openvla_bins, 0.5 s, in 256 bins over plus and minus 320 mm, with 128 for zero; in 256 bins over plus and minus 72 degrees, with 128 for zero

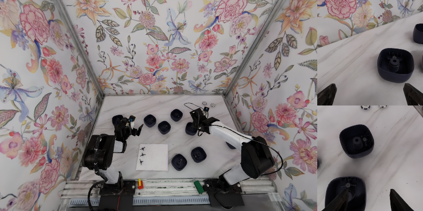R 293 125 919, 30 5 95, 90 31 -30, 61. L -160 122 951, 40 -47 78, 89 42 -20, 96. Camera 910, 0 -64 -77

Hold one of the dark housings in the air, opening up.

95 122 120 90 120 176 122 137 126 134 122 141 137 254
